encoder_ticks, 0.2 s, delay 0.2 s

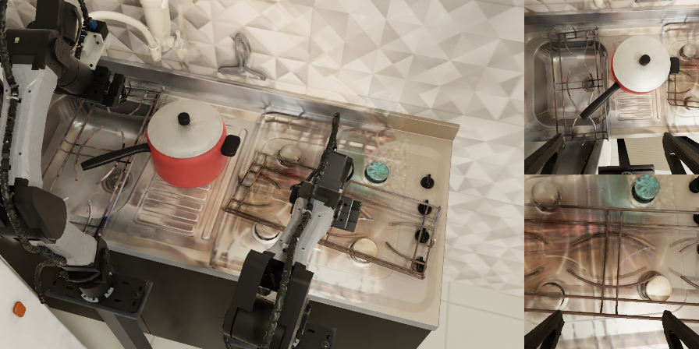R joints -8 62 36 -34 0 -3, 263 -236 149, 50 -7 -87, -9 -100 3, 93. L joints 12 77 98 -83 6 12, 276 240 370, 49 -1 -87, -3 -100 0, 93. Camera -329 -245 1112, 55 14 -82, 25 -97 0
1962,2758,2461,1665,2048,2011,93,2186,2919,3167,1100,2122,2188,93

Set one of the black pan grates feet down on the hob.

1989,2813,2350,1871,2082,2054,93,2186,2919,3167,1100,2122,2188,93
